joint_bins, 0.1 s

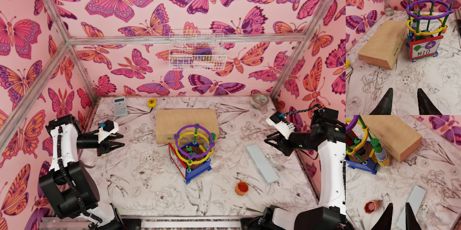R joints -24 69 75 -75 -40 -61, 261 -301 254, 50 47 -72, 69 -72 1, 19. L joints 27 89 77 -91 60 111, 273 278 235, 29 -83 -48, -95 -29 -8, 35. Camera -128 62 880, 64 1 -77, 0 -100 -1

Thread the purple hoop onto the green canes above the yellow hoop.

128 128 128 128 128 128 53 128 128 128 128 128 128 94
